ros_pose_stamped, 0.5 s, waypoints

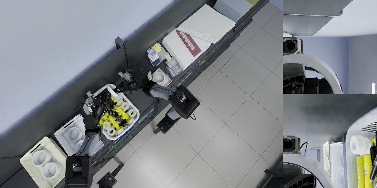R 352 -149 181, 51 83 -20, -4 -21 -98, 9. L 353 -105 247, 39 -91 17, 2 19 98, 51. Camera 23 -47 1083, 22 -21 -95, -68 -73 0
right_pose: {position: {x: 0.3525, y: -0.1491, z: 0.1807}, orientation: {x: -0.754, y: 0.180, z: -0.196, w: 0.600}}
right_gripper: {position: 0.0087}
left_pose: {position: {x: 0.3532, y: -0.1048, z: 0.2473}, orientation: {x: 0.625, y: 0.158, z: 0.118, w: 0.755}}
left_gripper: {position: 0.0513}

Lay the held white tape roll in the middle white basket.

right_pose: {position: {x: 0.3516, y: -0.1459, z: 0.1839}, orientation: {x: -0.753, y: 0.173, z: -0.193, w: 0.605}}
right_gripper: {position: 0.0000}
left_pose: {position: {x: 0.3557, y: -0.1107, z: 0.2579}, orientation: {x: 0.618, y: 0.157, z: 0.122, w: 0.760}}
left_gripper: {position: 0.0521}
